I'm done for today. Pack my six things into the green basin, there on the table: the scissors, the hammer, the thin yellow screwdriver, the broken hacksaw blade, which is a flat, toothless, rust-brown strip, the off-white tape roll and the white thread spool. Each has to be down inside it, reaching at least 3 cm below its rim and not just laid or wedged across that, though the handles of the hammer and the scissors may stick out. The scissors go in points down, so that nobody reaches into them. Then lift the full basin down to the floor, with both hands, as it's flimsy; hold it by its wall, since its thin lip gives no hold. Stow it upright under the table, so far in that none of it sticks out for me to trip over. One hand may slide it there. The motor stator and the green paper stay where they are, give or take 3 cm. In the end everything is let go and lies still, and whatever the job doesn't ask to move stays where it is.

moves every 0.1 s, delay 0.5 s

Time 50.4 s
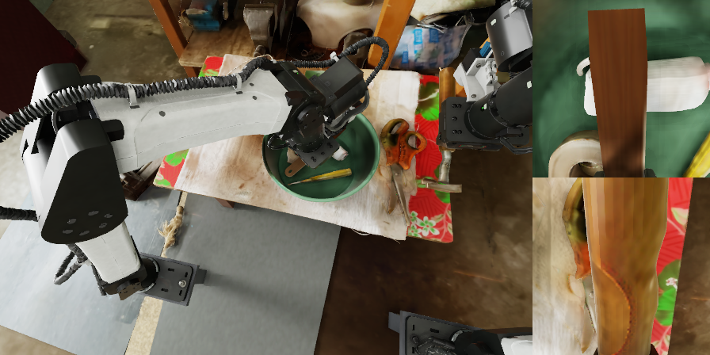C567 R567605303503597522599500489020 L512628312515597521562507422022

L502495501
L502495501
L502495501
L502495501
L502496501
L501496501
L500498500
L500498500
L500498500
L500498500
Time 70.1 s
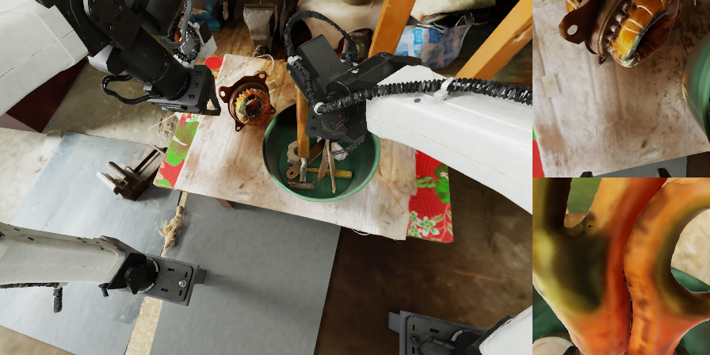C567 R523617321512589545597498477051 L462598320523596516594482471037

R502499499
R502498499
R502498499
R505484496 L506502498
R507469493 L511505495
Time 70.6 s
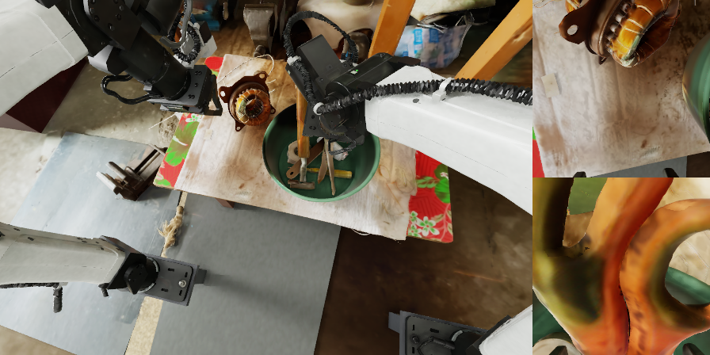C567 R523618322512588545597499476066 L462598320523596516594482471044

R507467493 L511506495
R511463487495499504500 L518510493
R516462480489498509500 L524514492
R523467471484497513500 L530518491
R527472464480496517500 L534520493
R524480459479495517500 L532521496
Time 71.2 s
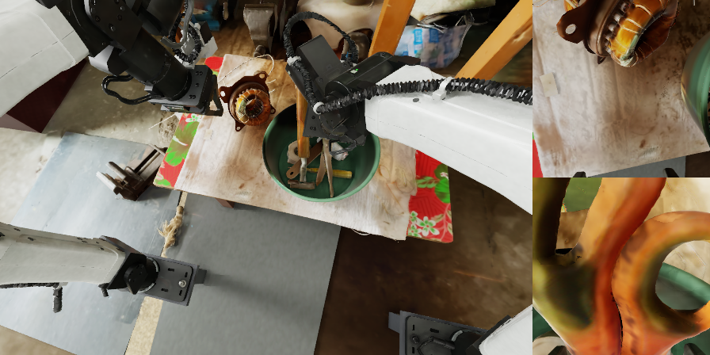C567 R523616321513589543597497476066 L463598319523596516594482471044

R518487457479494517500 L529521499501497500500
R512492458481493515500 L524521500501497500500
R504494465485494512500 L516517503501497500500
R502492469488494511500 L514516502
R502489472490495511500 L514515503
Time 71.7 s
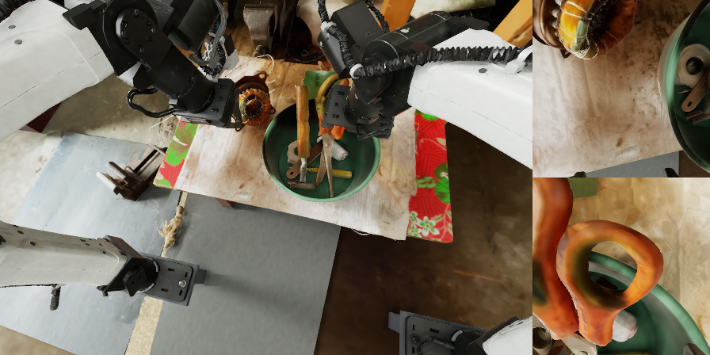C567 R533609316504595531596504473066 L474600314524596514593482469044

R505488473490496510500 L515517501
R505487475491497510500 L513517501
R503487476492496509500 L512516502
R502487476493496509500 L511515502
R502487475493496509500 L511515501
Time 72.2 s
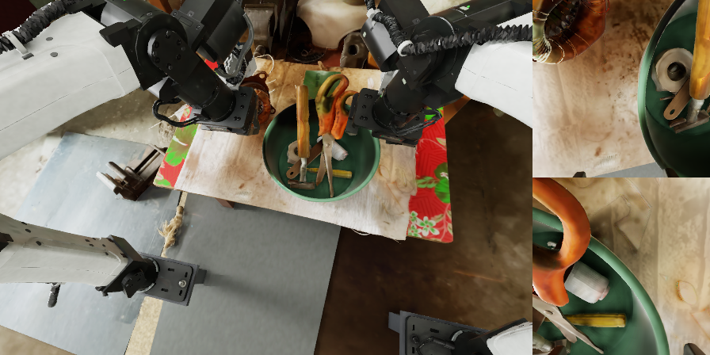C567 R537611309494599515596509474066 L479603313524596515594481470044

R502487476493497509500 L511515501
R500487479494497508500 L508514502
R498487482496497507500 L506513503
R497487483497497506500 L504513503
R497487484497497506500 L504513503
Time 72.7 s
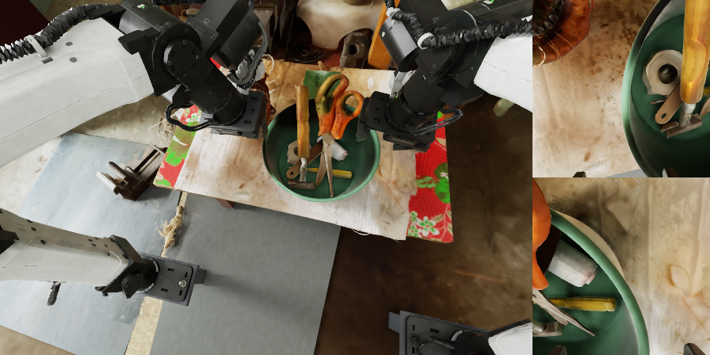C567 R541611306489599508596512474066 L483605312524596515594481471044

R497486484497498506500 L504513503
R497486485497498506500 L504513503
R498488487498498505500 L504511502
R499493491498499503500 L503506502
R499499495 L502501502
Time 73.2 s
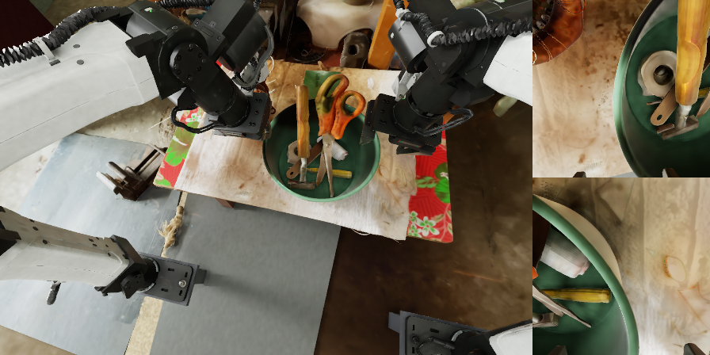C567 R541611304487599505596514474066 L484605311525596515594481471044

R499502497
R500502500
R500502501
R500502502
R500502502
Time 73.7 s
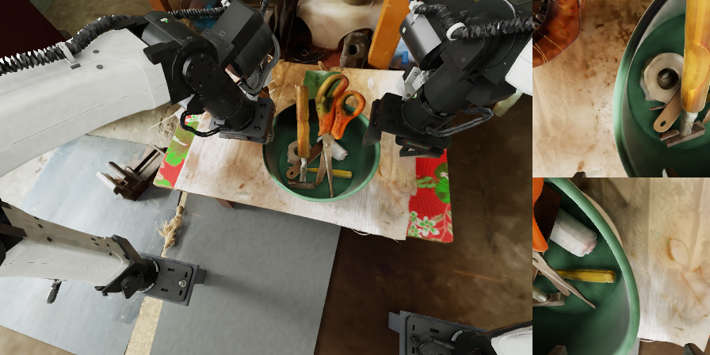C567 R541607300482598503595518475066 L485608312523596516594482471044

R500502502
R500502501
R500502502
R500502502
R500502502
R500502502
R500502501
R500502501
R500501501
R500501502
hold
R497515502500500500476 L503514502
R495526502500500500476 L506525504
R495528502500500500486 L507527504
R494525506 L509526505
R492521509503500501500 L511519507502500498500
R491519508503500501500 L511516508503500497500
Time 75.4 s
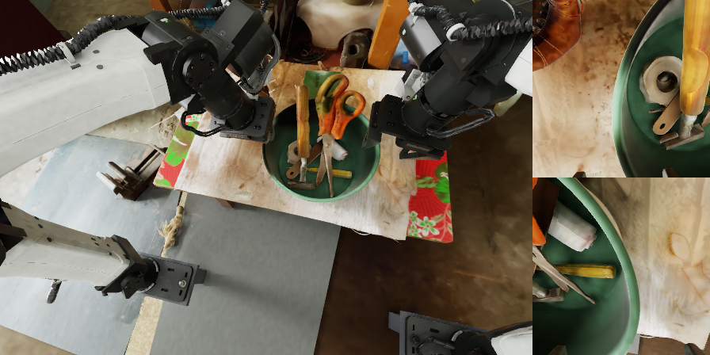C567 R541609299482598502595517475049 L485610312523596516594482471044

R492518507 L509516508503500498500
R493514506 L507514506
R493512506 L507512506
R493511505 L506510505
R493511503 L506510505
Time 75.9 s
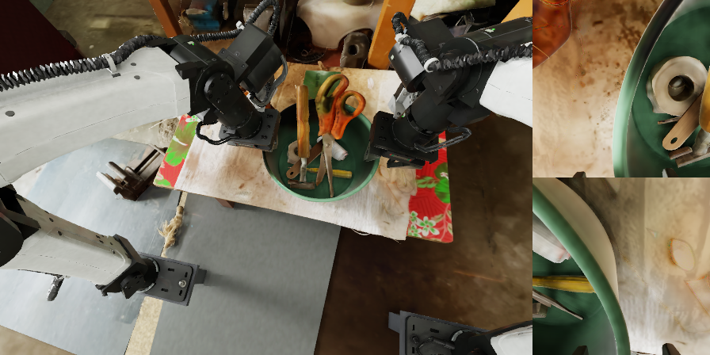C567 R540619299483598501595517475042 L487619313522597514594483471044

R494511503 L505511505
R495510502 L504510504
R495507503 L503507503
R496505502 L502504503
R496503502 L502503503
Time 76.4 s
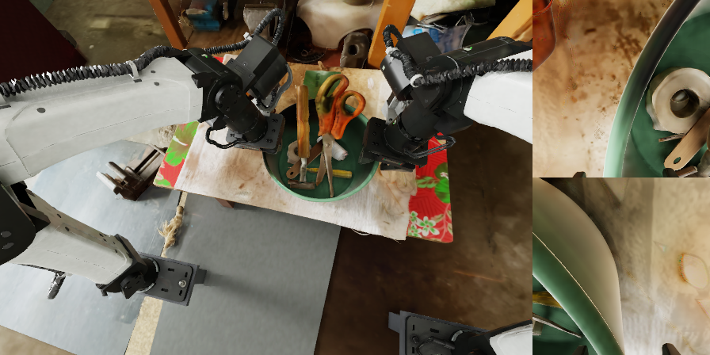C567 R539622300482598502595518475042 L488623314522596515594483470044

R496503501 L502503502
R496503501 L501503501
R496503500 L501502501
R497502500
hold
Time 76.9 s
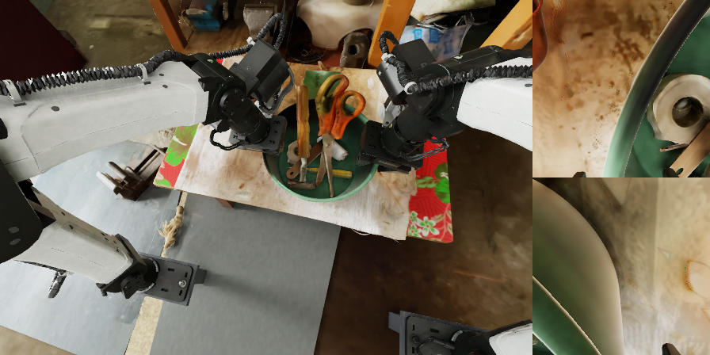C567 R539624301482598502595518475042 L489625315523596516594483470044

hold
hold
hold
R500500500500500500460 L500500500499500500460
R500500500500500500460 L500500500499500500460
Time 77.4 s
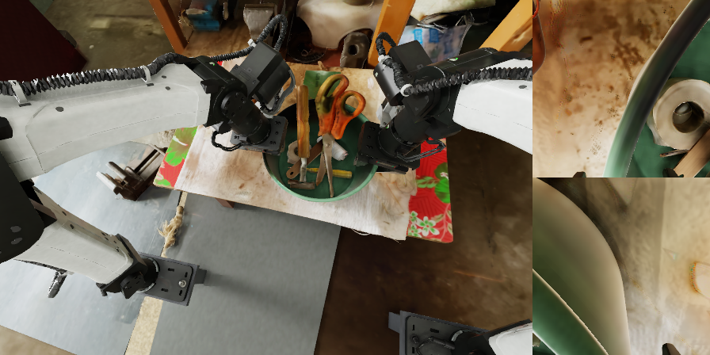C567 R538625301482598502595518475042 L490625315523596516594483471044

R500500500500500500481 L500500500499500500478
R502500501 L501499498501504501495
R502500501 L501499498501505502500
R502500501 L501499498502506502500
R502500501 L501499498502505502497
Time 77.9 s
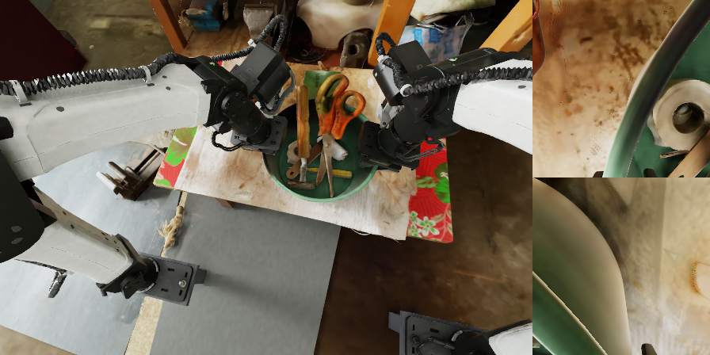C567 R538625300481598502595519475004 L489625316523596516595482475006

R501484497 L500483494502505502497
R499468493 L499467490502505502497
R496467483501499499496 L495466476502504502497
R493466472502498499496 L492465463503503501497
R491468464503497498496 L489467454504502501497
R492474469504498498496 L490473460504502501497
R493480470504498498496 L491480461504502501497
R493485470504498498496 L491485460505502501497
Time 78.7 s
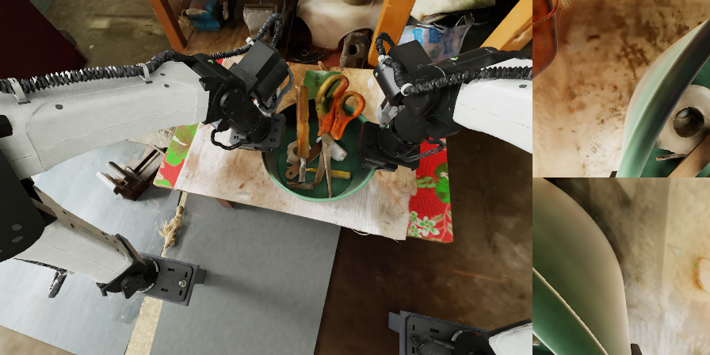C567 R537624299480598500595519475005 L489624314523596514595481477005

R491487465504497498496 L488486454505501501497
R492486475506498498496 L490485465506502501497
R492486476506498498496 L490485467506502501497
R492487474506498498496 L490487465506502501497
R491489468506498498496 L489488459506502501497
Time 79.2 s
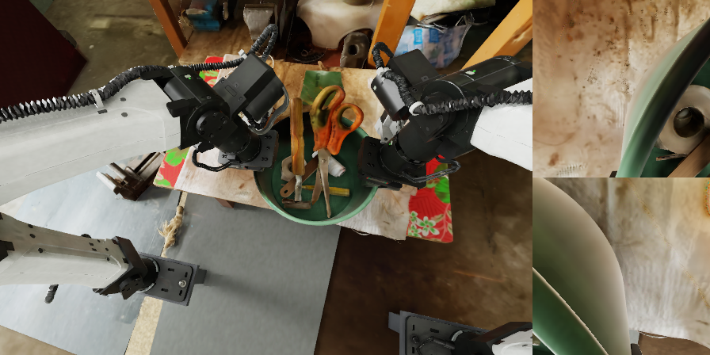C567 R534618284480598497596518479005 L485619297522597513596481482005

R492488476506498498496 L491488468507503501497
R493489477506498498496 L491489469507502501496
R493490476506498498496 L491490468507502501496
R492492469506498498496 L490491462507502501496
R493491477506499498496 L492491471507503501496
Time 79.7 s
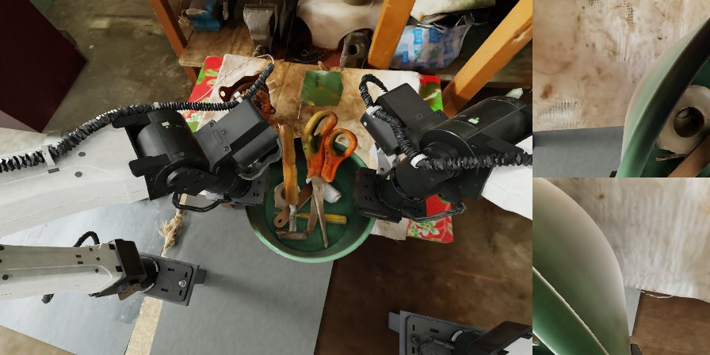C567 R531617271480598496597519483005 L481618282521597513597481486005

R494492478506499498495 L492492472507503500496
R494493477505499498495 L492494470507503501496
R493494471505498499495 L491494464506503501496
R495494478505499499495 L493494473506503501496
R495498479505499499495 L493498473506503501496
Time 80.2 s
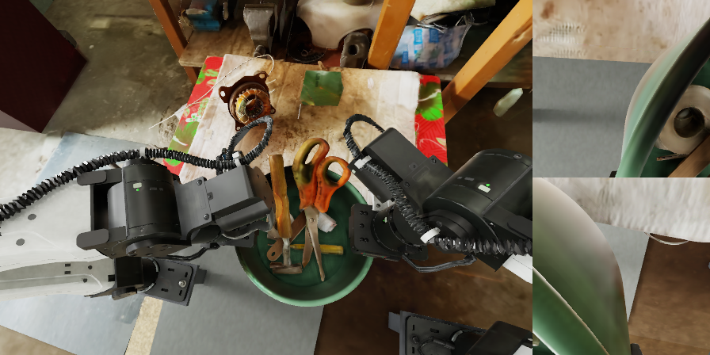C567 R527616257481598495598518487005 L477616266520597515598482490005

R494501478505498499495 L493502471506503501496
R492504473505498499495 L491505466506502501496
R494503481505499499495 L493503476506503501496
R495514487505500500495 L494513483507503501496
R495524491506500500495 L496523487507504501496
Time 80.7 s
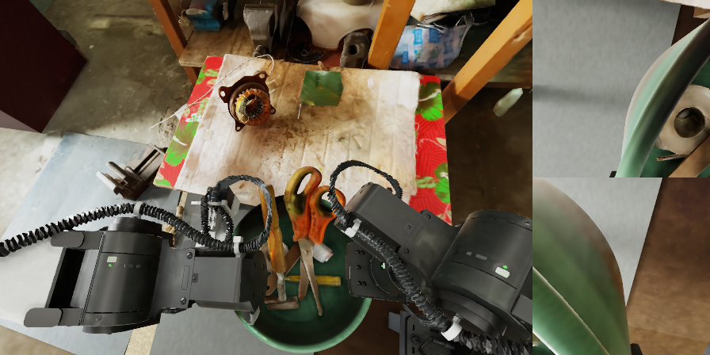C567 R525616244482598495598518492005 L475616251519597517598482494005

R495533488505500500495 L496532485506505501496
R497536493504501500495 L499536491505505501496
R497538500504501500495 L499538498505506501496
R497540505504501500495 L499540503505506501496
R497526506504501500495 L499526505505506501496
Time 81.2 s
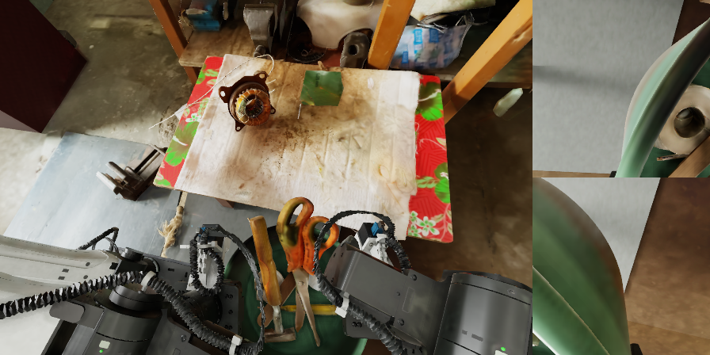C567 R523621235482598496598518495005 L472622240519597518598482497005

R498526506504501501495 L500526505505506501496
R498529506504501500495 L500528505505506501496
R498538506504501500495 L499537505504506501496
R498526506503501500495 L499526505504506501496
R499526506503501500495 L500526505504506501496
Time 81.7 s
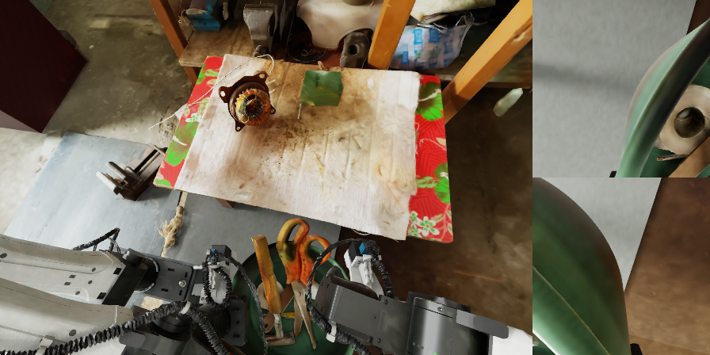C567 R522639231483598496598517496005 L472639236519596519598481497005

R499529505503501500495 L500529505504506502496
R499538505503501500495 L500538505504506502496
R498526506503501500495 L499526505504506502496
R498526506503501500496 L499526505504506502496
R498530506503501500495 L498529506504506502496
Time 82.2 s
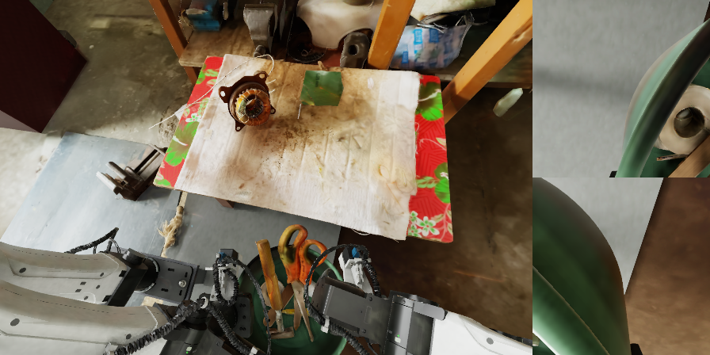C567 R522653231482598497598517496005 L472653236519596520598481497005

R498539506503501500495 L498538505504506502496
R498527506503501500496 L499527505504506502496
R499527505503501500496 L499526505504506502496
R499530505503501500495 L498530505504506502496
R499540505503501500496 L498539505504506502496
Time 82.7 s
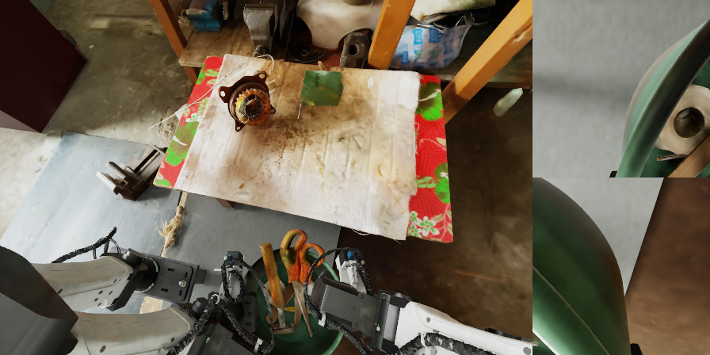C567 R523665231483598497598517496005 L472666236519596520598481497005

R499528506503500500496 L499527505504505502497
R498528506503500500496 L498527505504505502497
R499531506503500500496 L497530505504505503497
R499538506503500499496 L498537505504505503497
R500528505503500499496 L498528505504505503497
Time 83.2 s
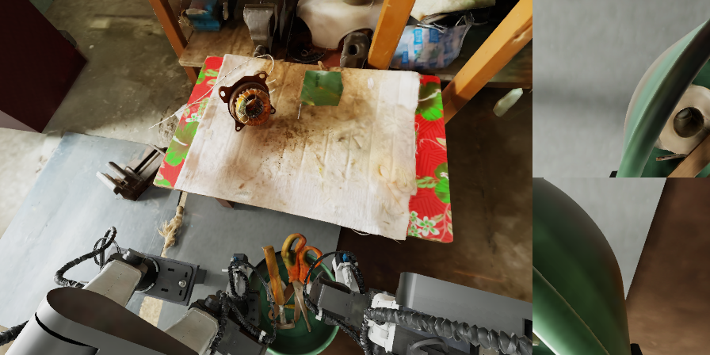C567 R523682231482598497598518495005 L472682236520596519598480497005

R499522506503500499496 L498521505504505503497
R497519506503500500496 L499518505504505502497
R497520506503500500496 L498519505504505503497
R497518506503500500496 L498516505504505503497
R497513506503500500496 L499512504504505502497
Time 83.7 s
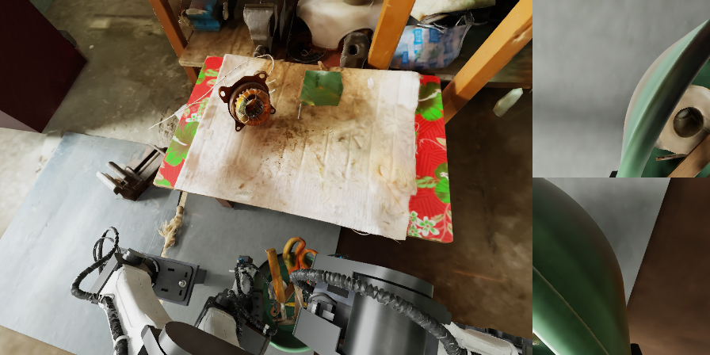C567 R523695231482598497598518495005 L472695236520596520598480496005

R496511507503500500496 L499509505504505502497
R497509506503500500496 L499508504504505502497
R497509506503500500496 L499507504504505502497
R497508506503500500496 L499507504504505502497
R497509506503500500496 L499507504504505502497
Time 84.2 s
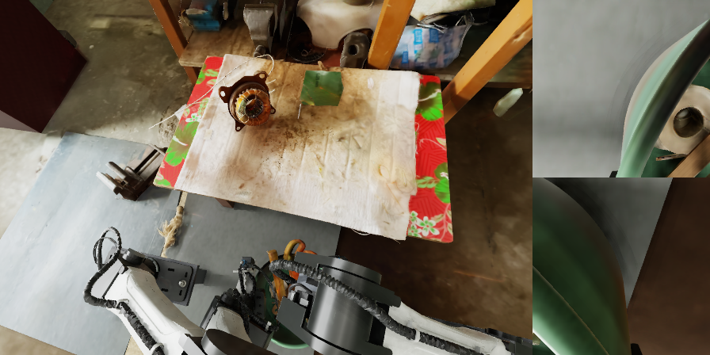C567 R523702231482598497598518495005 L472702236520596520598480496005

R497506506503500499496 L499505504504505502497
R497503506503500499496 L499502504504505502497
R498503506 L499502504503505502497
R499502506 L499502504503504502497
R498502506 L499502504503504502497
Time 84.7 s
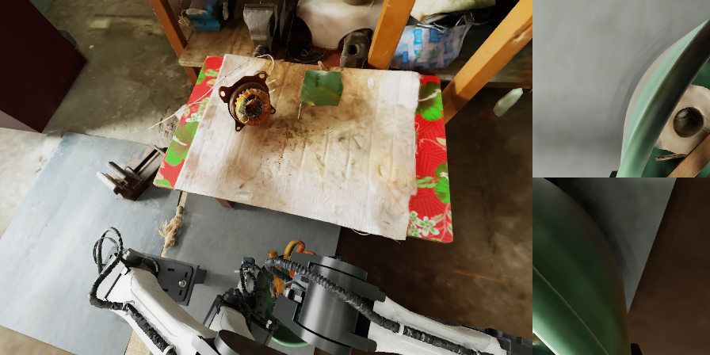C567 R523706231481598497598519495005 L472706236521596520598480496005

R498502506 L499502504503504502497
R500502505 L499502504503504502497
R500502505 L499502504503504503497
R500502505 L499501504503504503497
R500502505 L498501505503504503497
R500502505 L497501505504505503497
R500502505502500499540 L497501505504505503540
R500502505502500499540 L498501505503504503540
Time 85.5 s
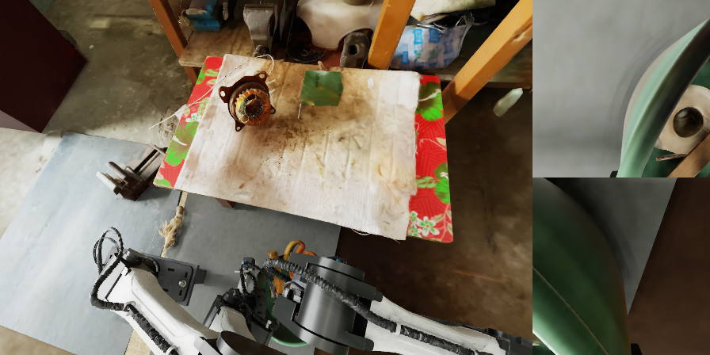C567 R523706231481598498598519495011 L473706236521596520598480495011

R501501504502500499540 L497501505503503503540
R506500500500499498519 L493500506503500503520
R507500498500499498512 L493500505502498502512
R506500498 L493500505502498502500
R505500498 L494500504501497502500
R505500498 L495500503500498502500
R504500498 L496500502
R505485498 L494483497500500500500
